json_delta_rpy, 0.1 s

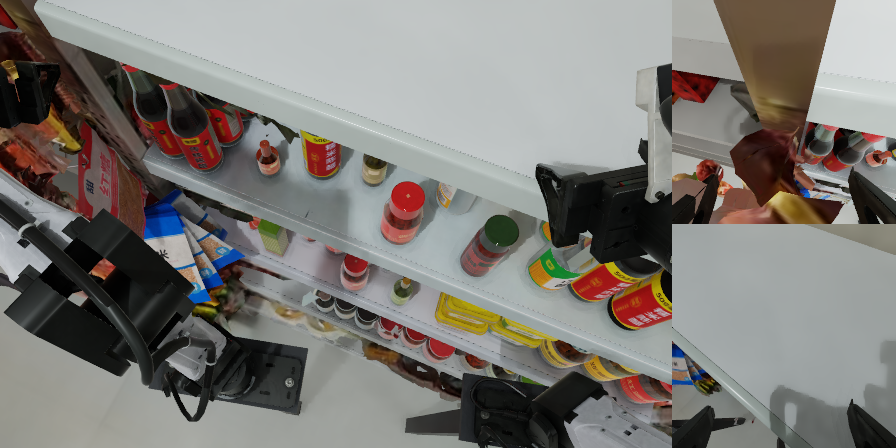R 192 -127 779, 78 29 -56, 36 -93 2, 92. L 277 500 684, 84 0 -54, -2 -100 -3, 92. Camera -56 65 1176, 37 6 -93, 15 -99 0

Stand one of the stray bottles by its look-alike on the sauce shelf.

{"right": {"position": {"x": -8.8, "y": 11.5, "z": -1.7}, "rotation": {"roll": -0.2, "pitch": -0.6, "yaw": 2.1}}}
